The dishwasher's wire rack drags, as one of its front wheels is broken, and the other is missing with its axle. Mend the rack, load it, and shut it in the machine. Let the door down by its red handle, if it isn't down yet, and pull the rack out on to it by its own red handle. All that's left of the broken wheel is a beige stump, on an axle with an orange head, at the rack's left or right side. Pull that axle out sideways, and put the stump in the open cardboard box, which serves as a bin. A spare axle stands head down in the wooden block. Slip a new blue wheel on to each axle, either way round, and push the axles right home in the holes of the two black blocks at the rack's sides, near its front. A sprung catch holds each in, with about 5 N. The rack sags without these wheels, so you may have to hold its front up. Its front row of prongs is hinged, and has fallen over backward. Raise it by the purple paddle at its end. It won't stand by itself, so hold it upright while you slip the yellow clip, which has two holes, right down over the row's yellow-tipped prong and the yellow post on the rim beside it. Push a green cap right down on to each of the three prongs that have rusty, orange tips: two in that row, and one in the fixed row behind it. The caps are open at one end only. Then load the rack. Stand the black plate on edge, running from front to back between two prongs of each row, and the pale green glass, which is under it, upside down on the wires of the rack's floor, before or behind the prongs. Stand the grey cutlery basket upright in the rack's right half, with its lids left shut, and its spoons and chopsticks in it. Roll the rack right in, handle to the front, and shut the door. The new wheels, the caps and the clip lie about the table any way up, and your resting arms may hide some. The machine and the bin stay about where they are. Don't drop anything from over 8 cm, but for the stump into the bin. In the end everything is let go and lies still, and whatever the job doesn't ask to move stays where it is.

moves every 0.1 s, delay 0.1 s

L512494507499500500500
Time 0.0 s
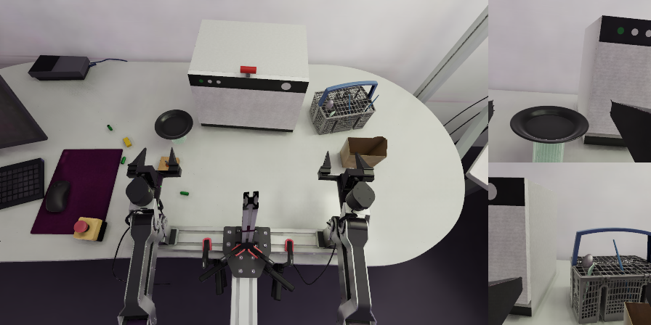C562 R585680357503501600600499497090 L436679358500502600600496500090

L524487514497501501500
L539486519495507500500
L531493515495506500500
L529494515495505501500
L530489516496503501500
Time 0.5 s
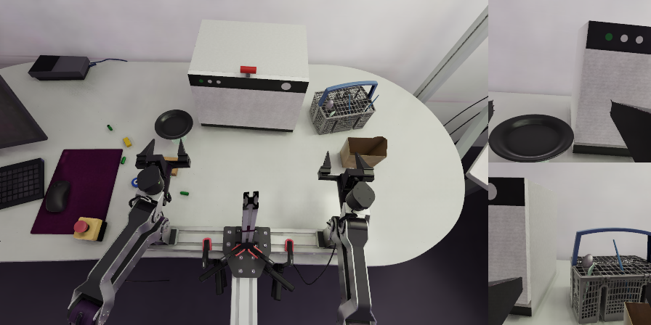C562 R585680357503501600600499497090 L444673364500505600600496500090

L535484519496503501500
L527490514496503501500
L527490514496503501500
L528487517496502500500
L534483520496503500500
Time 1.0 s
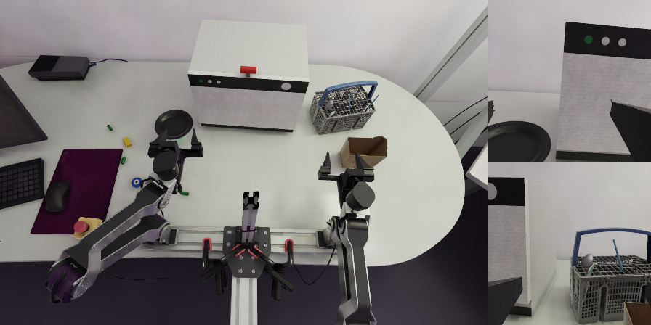C562 R585680357503501600600499497090 L456668371501510599600497499090

L525489514497502501500
L525490513497502501500
L528488516497502501500
L534483519497502500500
L524488514497502500500
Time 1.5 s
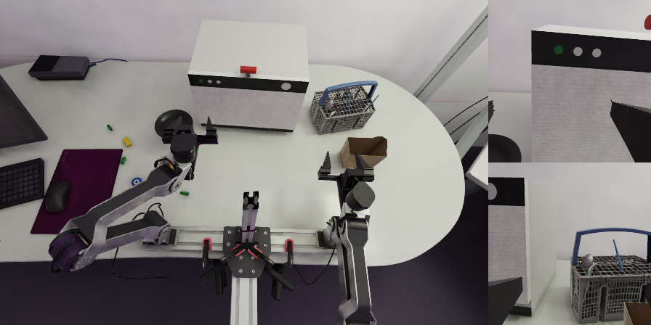C562 R585680357503501600600499497090 L469661380504516599600498497090

L525489513497502501500
L528486516497502501500
L534482519497502500500
L524487514
L525488513497501500486
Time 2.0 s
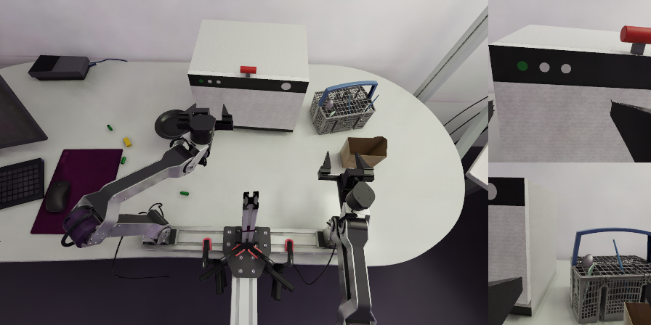C562 R585680357503501600600499497090 L481654387506521598600498495090

L528487515496501500486
L534483519497502500492
L524487514
L524488513498502500500
L528487515497501501500
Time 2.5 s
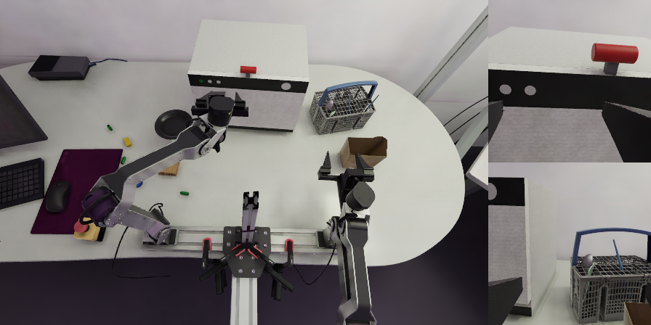C562 R585680357503501600600499497090 L490650393507526596600499494076

L532483518497502500500
L526487513
L521489511498501500500
L519491509
L519491509498501500500
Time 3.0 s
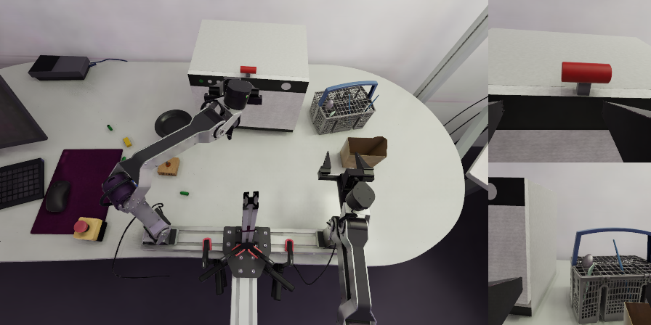C562 R585680357503501600600499497090 L501644400507530595600500492076

L516493507
L513493506
L511494504499501499500
L510495503
L510495503
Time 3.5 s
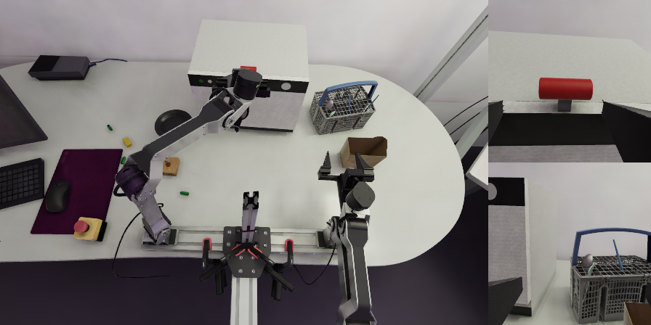C562 R585680357503501600600499497090 L505642403507532594600500492076

L510496502
L509497502499501500500
L507497501
L505497500
L503498499
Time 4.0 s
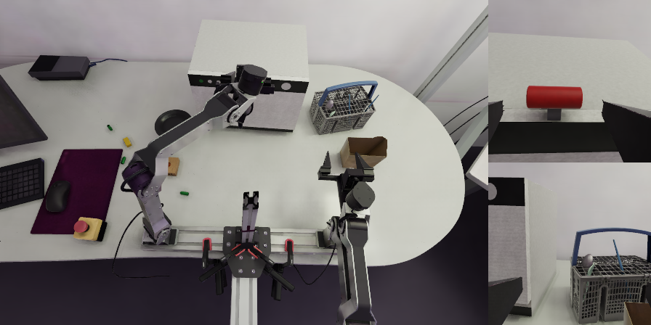C562 R585680357503501600600499497090 L508640404508533594600500492076

L503499498
L503499498
L503500498
L502500498
L502499498
L502499499
L502499499
L502499498
L502499498
L502499498
L502499499
L503504508
L503509518
L503512523
L500512524
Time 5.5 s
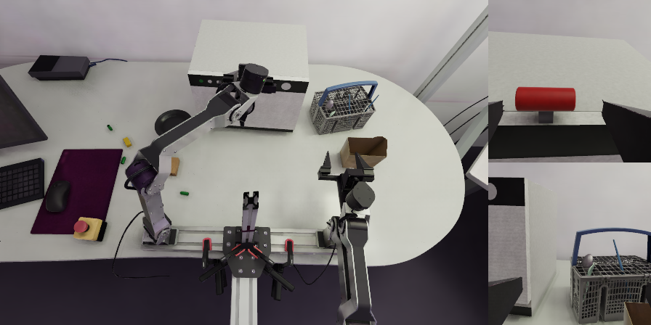C562 R585680357503501600600499497090 L510643408509534594600499491076

L501508519
L501505516
L501502509
L500499505
L501498502501501500460
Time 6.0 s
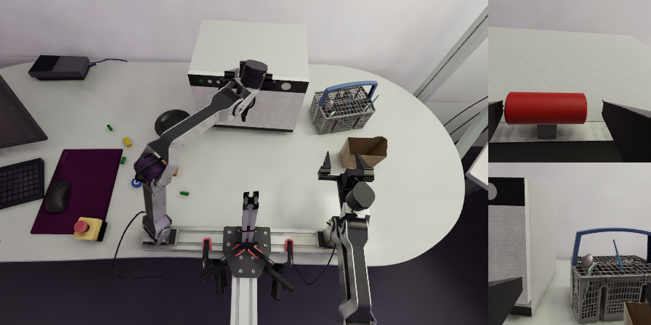C562 R585680357503501600600499497090 L510646414508534594600500491076

L500497501501501500460
L500498501501501500460
L503498500500501499460
L503498500501502499460
L503498500501502500460
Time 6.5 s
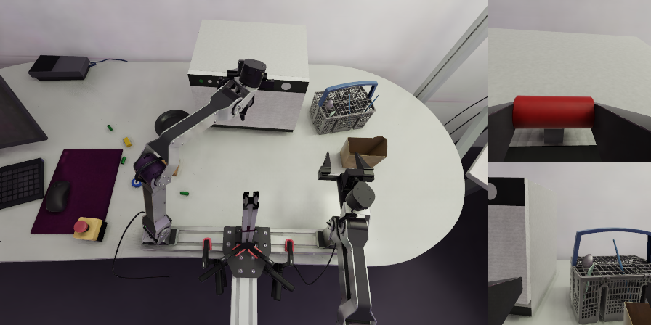C562 R585680357503501600600499497090 L509646415507534594600500492052

L502500485498502500490
L501502470495502500490
L500505459493501500490
L501503470495501500490
L501506470495501500490
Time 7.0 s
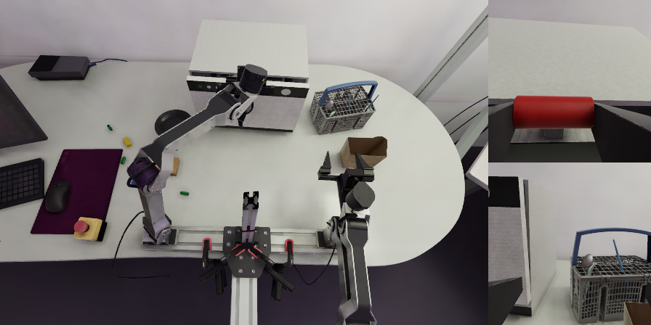C562 R585680357503501600600499497090 L508647407508539592600500492052

L500508466495501500490
L500512457493501500490
L501508471495501500490
L502510473495501500490
L500513469494501500490
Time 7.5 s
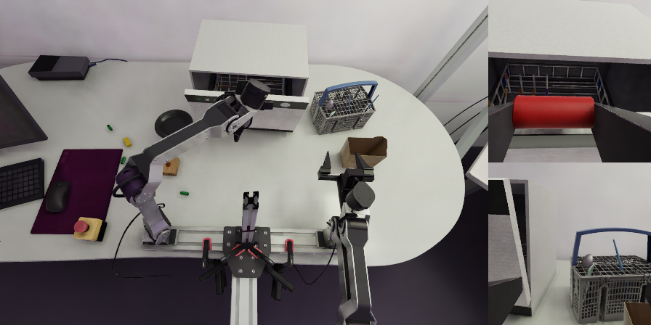C562 R585680357503501600600499497090 L507650393507546588600500492052

L501519460492501500490
L501512473495501500490
L501514475493501500490
L500518471490501500490
L500524463487501500490
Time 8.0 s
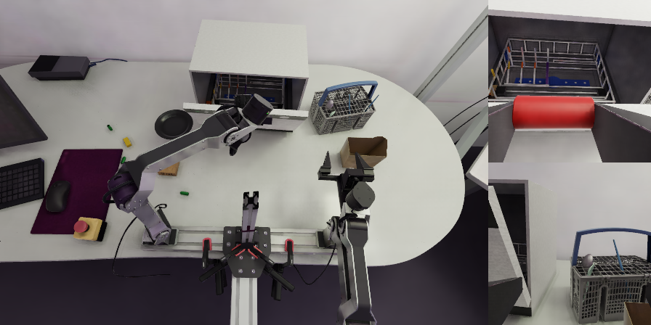C562 R585680357503501600600499497090 L506657379507557582600500492052

L501516476491501500490
L501518477491501500490
L500523474488501500490
L500530467485501500490
L501520479490501500490
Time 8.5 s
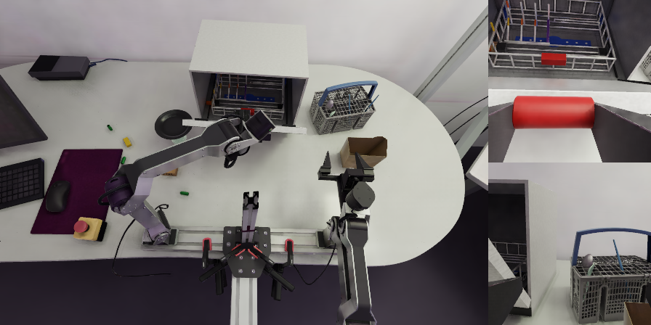C562 R585680357503501600600499497090 L505665369506569572600499492052

L501522480491501500490
L500527477489501500490
L500535471486501500490
L500524481491501501490
L501525484495501500490
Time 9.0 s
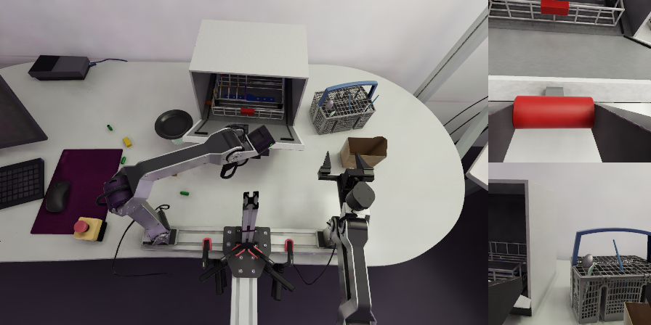C562 R585680357503501600600499497090 L505676359506580560600499492052

L500530483497501500490
L500539479496501500490
L501527486
L502527488496501500490
L502531488496501500490
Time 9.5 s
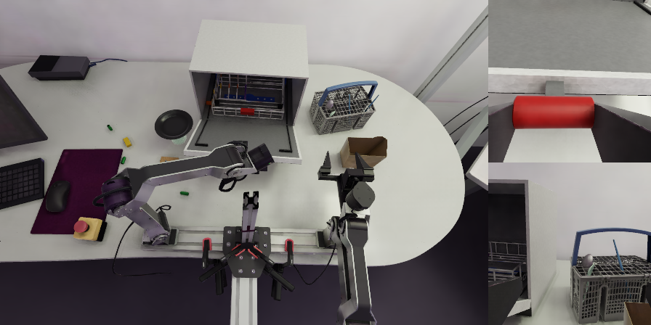C562 R585680357503501600600499497090 L504688351506583556600499492052

L501540485494501500490
L502528490496501500490
L502527493496501500490
L501532493495501501490
L502538492494501500490
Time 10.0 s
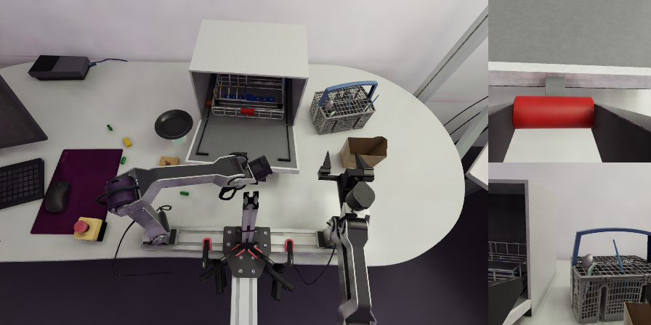C562 R585680357503501600600499497090 L504703346505587548600499492052

L502528495496501500490
L501524497496501501490
L501522498496501501490
L502522498496501500490
L502519499
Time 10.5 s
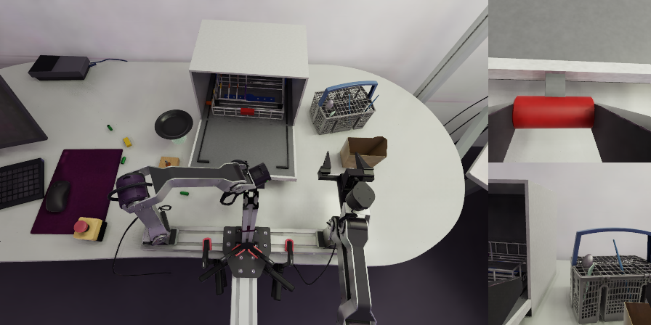C562 R585680357503501600600499497090 L504714344504590542600499492052

L502515499498501500490
L502510499
L502508499
L502508500499501500490
L502509500
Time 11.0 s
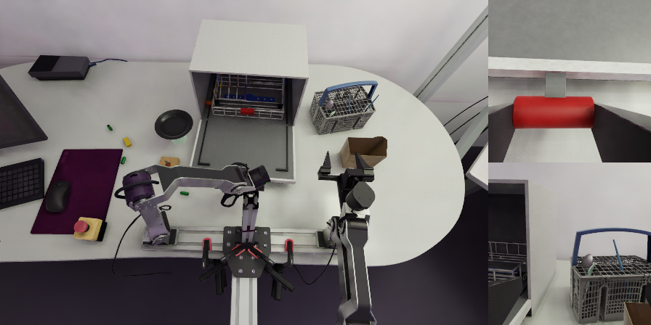C562 R585680357503501600600499497090 L504720344504592540600499492052

L501510500498501500490
L502509500
L502507499
L502504500
L501502500
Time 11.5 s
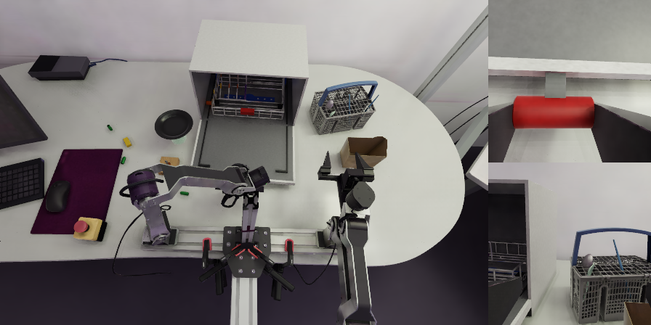C562 R585680357503501600600499497090 L504723344504592539600499492052

L502502500
L503501500
L503501500499501500523
L502501500499501500523
L502502500499501500519
hold
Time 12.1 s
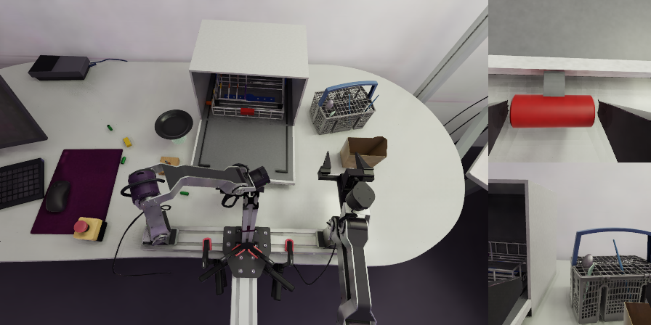C562 R585680357503501600600499497090 L504723344504592538600499491071

hold
hold
hold
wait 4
R488503509496500500500 L499491496
R476505517493500501500 L498483493
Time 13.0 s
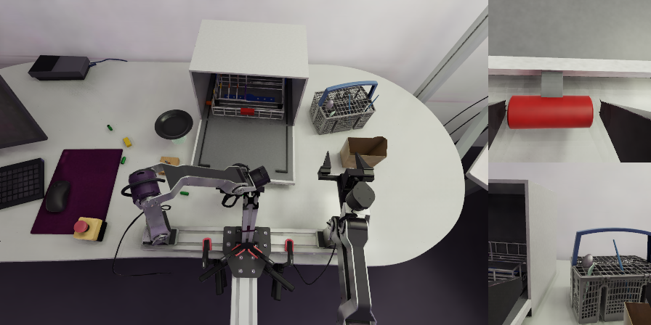C562 R585680357505501600600499495090 L504723344504593537600499491073

R462511523489496501500 L498477491
R472510517491497500500 L501481494
R473511517490498500500 L492483498
R472509520490500501500 L480482500
R465509524489498500500 L472480502
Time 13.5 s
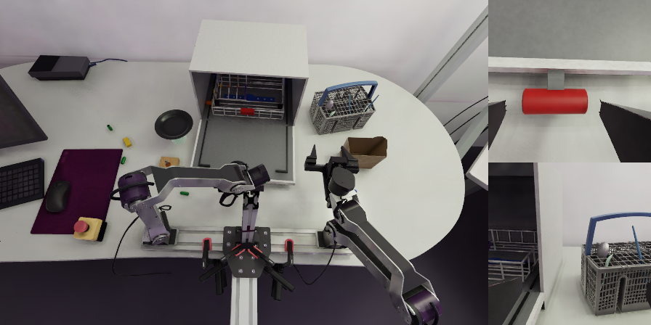C562 R574683365505513599600501495090 L502716342505593537600499491073

R476508517492499499500 L478486502
R476507517492500499500 L475487503
R473506520492500501500 L469485504
R466507524490499501500 L461483505
R477507517493500500500 L473486504
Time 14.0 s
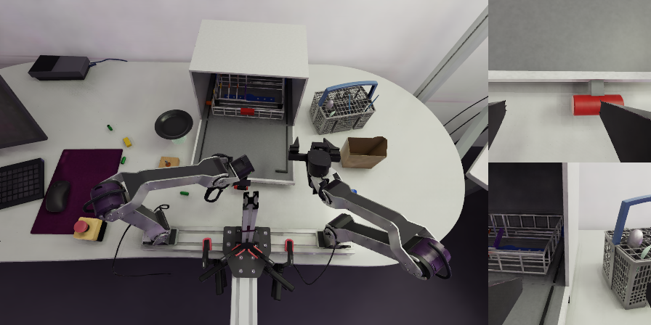C562 R559686375504528596600502495090 L489707344505593538599499489073

R477506517493500499500 L474487504
R473507520492501500500 L469486504
R467507523490500500500 L462484505
R476505517493500500500 L473487504
R477504517493500500500 L473487504
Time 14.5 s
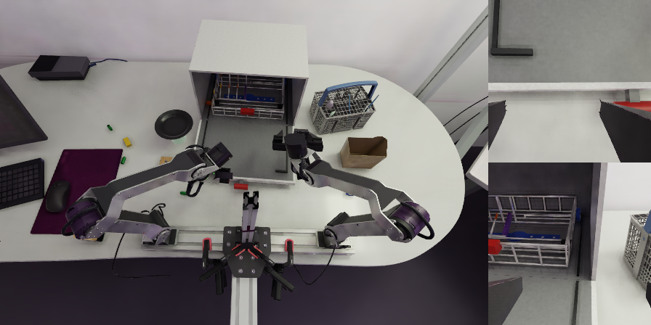C562 R548689384504540592600502495090 L476700347505592539600498490073

R473506520492500501500 L469486504
R467507524491500501500 L462484505
R475505517494500500500 L473487504
R475505517493500500488 L473486504501497499500
R472506519492500501488 L470485504
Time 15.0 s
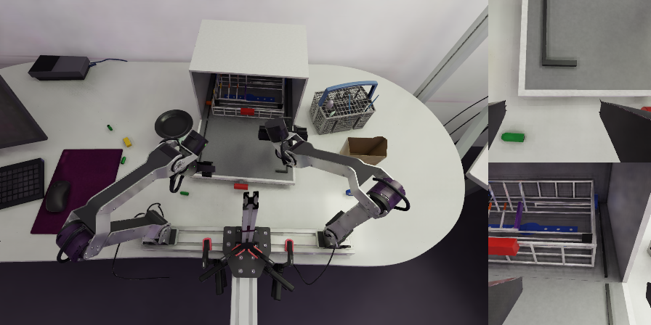C562 R538691391505550587600502493088 L464695349505593537599499489073

R467507524491500501493 L463482506
R476505517494500501500 L473486505501497499500
R476505518494500501500 L473486505501496499500
R472506520492500501500 L470485505
R468506523491500501500 L465482506501497500500
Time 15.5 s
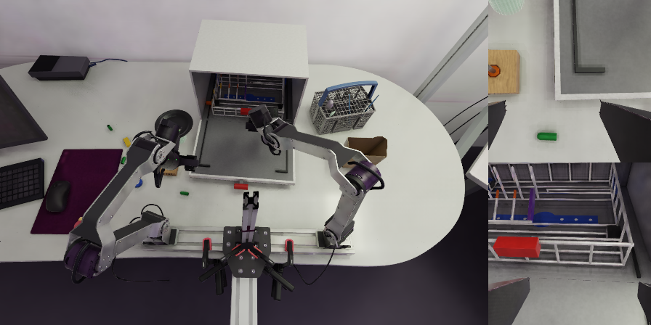C562 R525694400504561579600502493079 L449688352506593537599499488073

R475505517494500501500 L473486504501497500500
R479504515495501501500 L485493501500497500500
R481504513495501501500 L495498499
R482504512495500500500
R485504510496500500500
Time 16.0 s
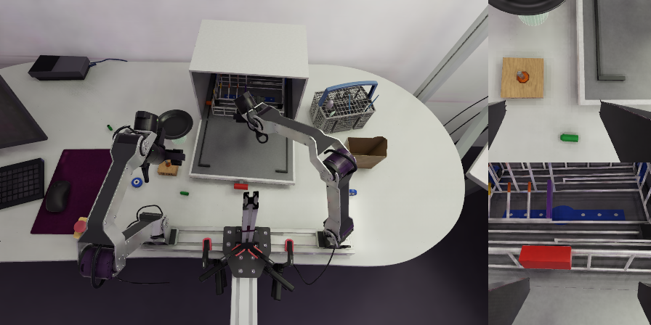C562 R516696407504568573600503492079 L443685353505592538600499490073

R488503508497500501500
R490503506
R491503505498500500500
R492503504497500500500
R492503504
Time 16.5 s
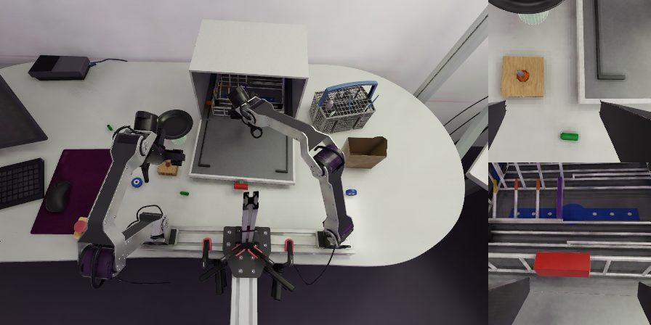C562 R512696410504571570600502492079 L443685353505592538600499490073

R492502505498500501500
R494502503
R497502502
R499502500
hold
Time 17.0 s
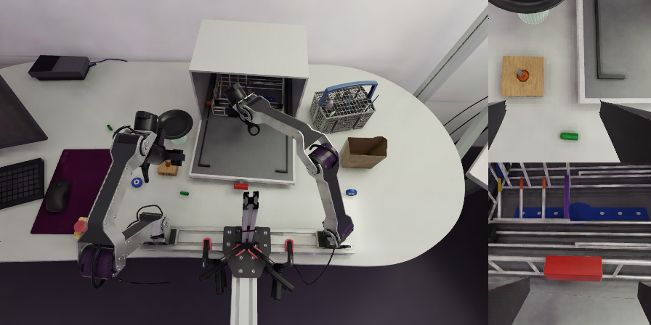C562 R510697411504573569600503492079 L443685353505592538600499490073

hold
hold
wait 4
R499507506500501500500
R498512510
R498515512500501499500
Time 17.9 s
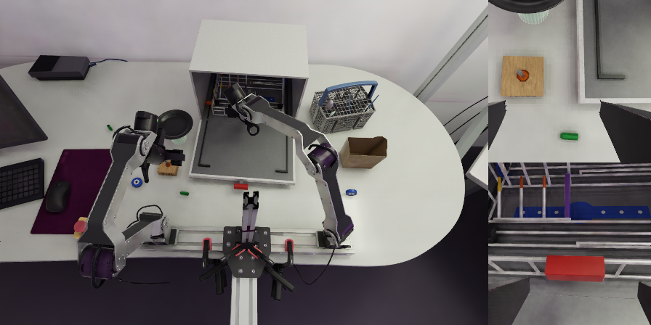C562 R509699412504573568600503491079 L443685353505592538600499490073

R498513510
R499508509
R501505508
R501505508501501500500
R501505508
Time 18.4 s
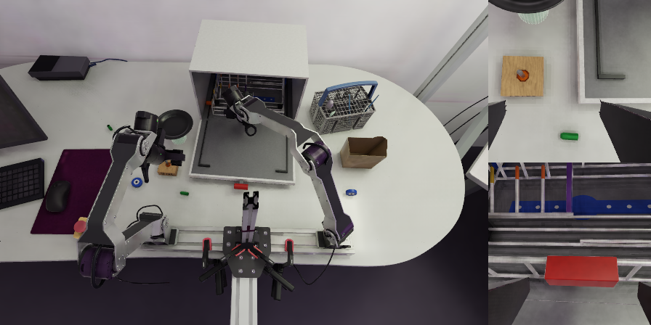C562 R508703415505574568600502491079 L443685353505592538600499490073

R501506507
R501505507
R501503506
R501501504500500499494
R501499503500500499494
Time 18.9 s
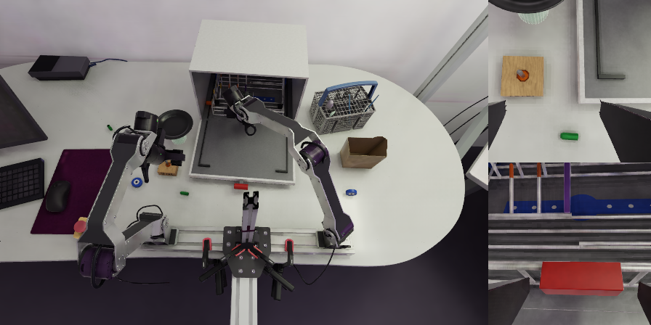C562 R508706417505573568599503490078 L443685353505592538600499490073

R501499502501500499488
R501500501501500499488
R502500501500499500488
R501499501500499500488
R501498501501500500488
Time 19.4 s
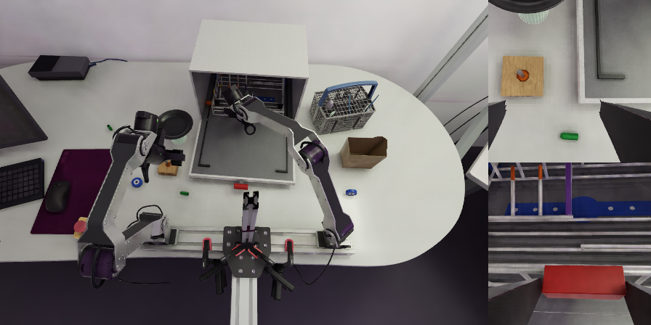C562 R508706418505573568599503490059 L443685353505592538600499490073

R501499501501500499488
R501499501500500499494
R501499501500500500494
R501499501501500500494
R501500500500500499504
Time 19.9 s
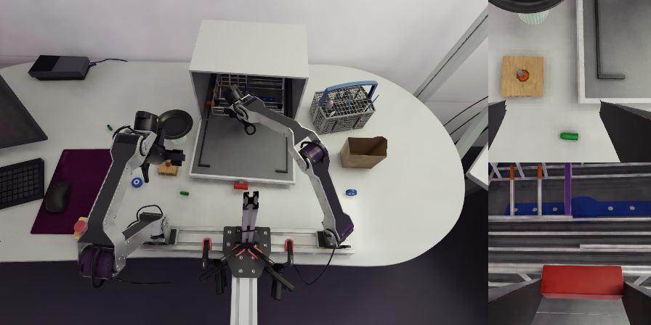C562 R508706418505573568599503490056 L443685353505592538600499490073

hold
R501499501
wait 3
R501493495497500500500 L503503504500508501500
R500486489493500501500 L507505507499516502500
R499486477492500501500 L507507509498518501500
R499490468493500501500 L506507510498516501500
R500493472495500501500 L504505508499511501500
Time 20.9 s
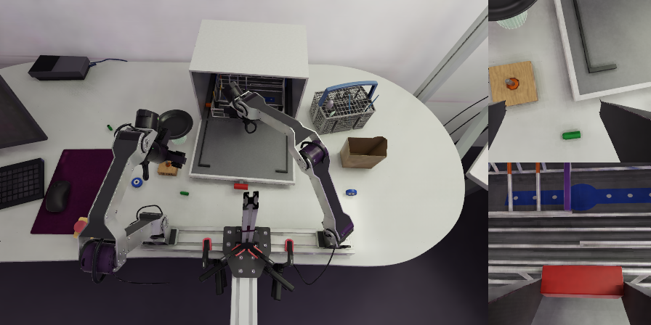C562 R508703411505580560599502489056 L446687354511593534594501467073

R499495468494499501500 L504504507499511501500
R498497465493499501500 L505505508499514501500
R499497466494499500500 L505505508499512501500
R498497466494499500500 L505505508499512501500
R499498463493499501500 L506505508499515501500
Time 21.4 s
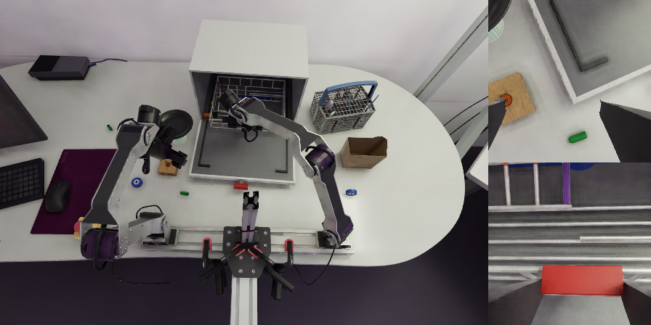C562 R507703398504585553599503489056 L448689357515594530586502449073

R499498466494499500500 L505505507499512501500
R499497465494499500500 L504505508499512501500
R498497463493499501500 L506505508499514501500
R499498465494499500500 L505504508499512501500
R499498465494499500500 L505505508499513501500
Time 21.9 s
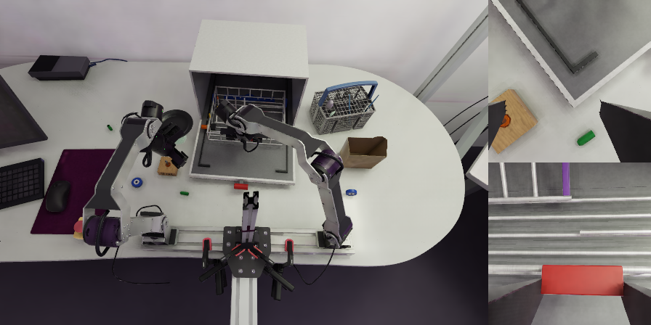C562 R506702382503590543599502489056 L450691359520595524572503430073

R499498462493499501500 L506505508499515501500
R500498466493499501500 L505505507498512501500
R500498466494499500500 L506506507498512501467
R499498463493499500500 L507506508499515502467
R499498467494499500500 L506505506499513501479
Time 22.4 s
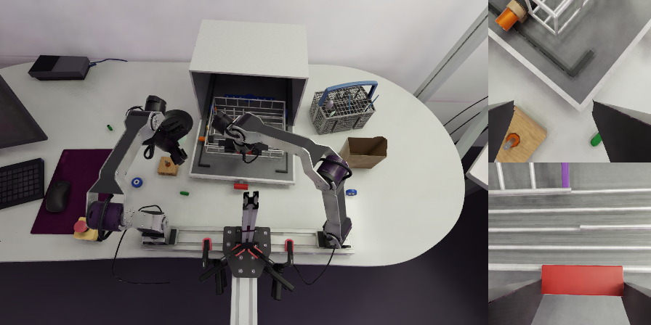C562 R504702364502595532599502489056 L453693363522596518552504414044

R500496470494499500500 L507506507498514501495
R499495471493499501500 L507506507498516502500
R500496477495499501500 L506505506498512501500
R500495481495499501500 L507506506498512501500
R500494483495500501500 L507506506498514501500
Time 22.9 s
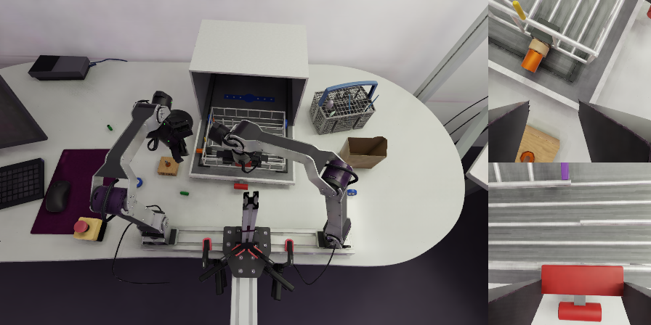C562 R504701354501597524599502489056 L455695365523597511533503406040

R499493484495500500500 L507505506498513501500
R500496491 L506505506498513501500
R500497497 L506505506498514501500
L507506506498513501500
L505504504499507501500
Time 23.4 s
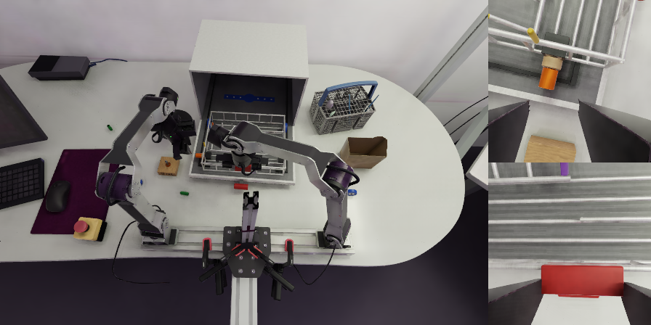C562 R504699349501598519599501490056 L457697367523597504510502401040

L504503504499507501500
L504503504499510501500
L505504505499512501500
L505505504499510501500
L503503503499505501500
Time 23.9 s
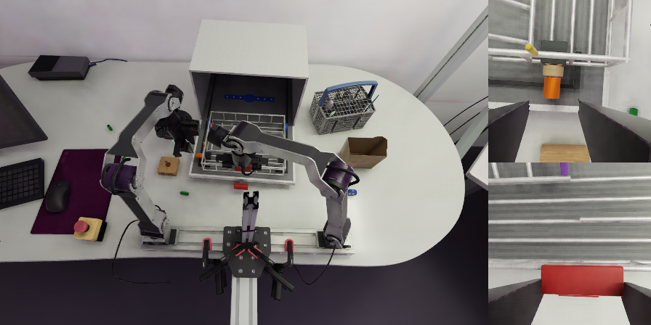C562 R504699349501598519599501490056 L459698369522597499495500400040

L501502501
hold
hold
hold
L502514500
L504527500
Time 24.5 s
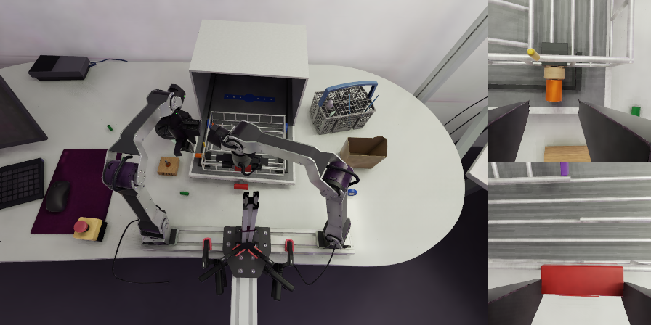C562 R504699349501598519599501490056 L459699370522598498492500400040

L505533498
L505533496
L504526497
L503521497
L502512498
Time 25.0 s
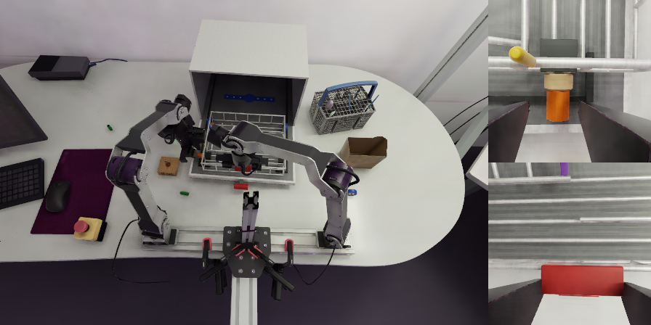C562 R504699349501598519599501489056 L462712370522598498491500400040

L501505498
L500501499500499500460
L500501500500499500460
L500501500500499500474
L500501500500499500484
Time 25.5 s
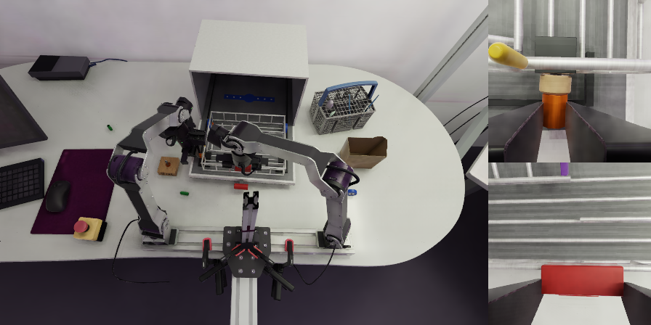C562 R504699349501598519599501489056 L462713370521598497491499400017

L500501500500499500484
L500501500500499500484
L493500501
L486500501
L483500501
L480500502
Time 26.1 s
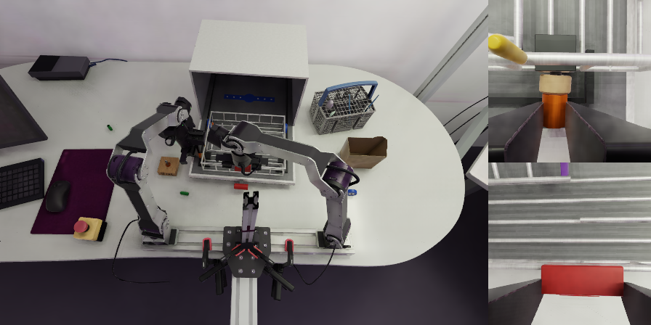C562 R503699348500598519599502490056 L461713370523597497490499400017

R502501499 L480501502
R504501500 L477496504501498502490
R504500500 L472491504501498503490
R504500500 L477493504501497503490
L493495503
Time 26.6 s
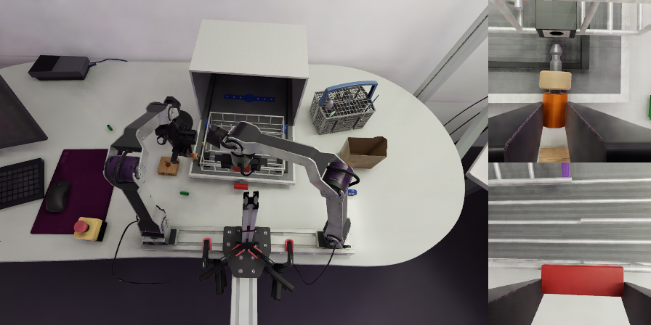C562 R503699348500598519600502490056 L453712370522598496492498400017

R501501501 L499497501
R501501501 L499498501
R501501501 L499498501
R500501501
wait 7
R500506500503500500490
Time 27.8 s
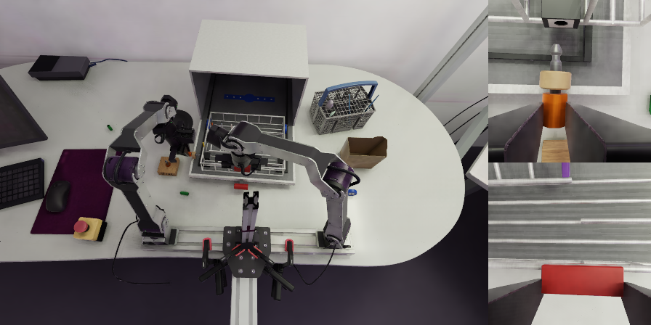C562 R503698348500598519599502490056 L452711370522598497492499400017

R500512499506500500490
R500516496507500500490
R501515494507499500490
R500515494507499500490
R500515494507500500490
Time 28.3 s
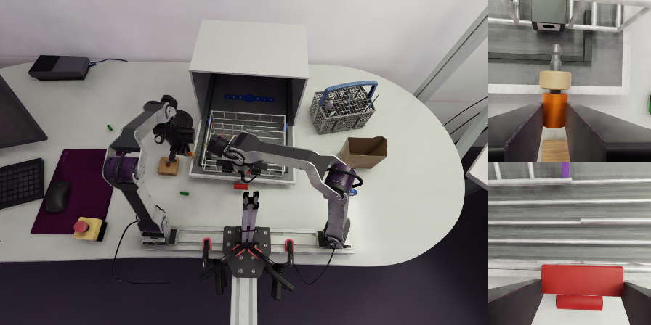C562 R504705349501596529599502490056 L452711370522598497492499400017

R499510495504500500523
R499506496500499500523
R498503497499500501515
R497502497
R497502498
